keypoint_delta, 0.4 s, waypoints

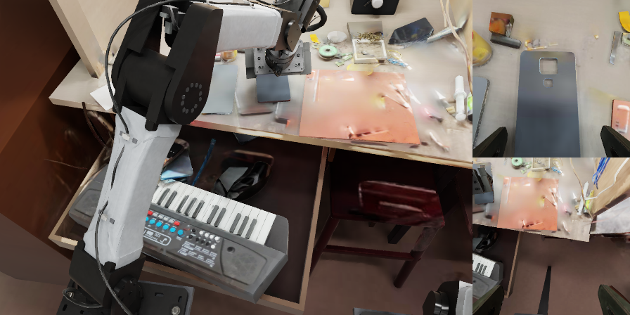R 305 244 316, 4 87 49, 100 1 -9, 92. L 53 515 622, -1 79 61, 100 0 1, 92. Camera 560, -6 81 58, 100 8 0

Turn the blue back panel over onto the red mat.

R500500500 L493516503500504495500502497
